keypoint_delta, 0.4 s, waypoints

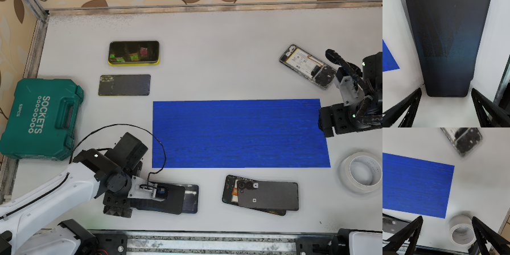R 317 727 293, -4 97 24, 99 0 16, 92. L -214 828 149, 1 100 1, -16 1 -99, 93. Camera 847, -6 93 37, 100 6 0

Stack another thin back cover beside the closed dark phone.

R500500500495500499504500501 L500504501500498502499500493
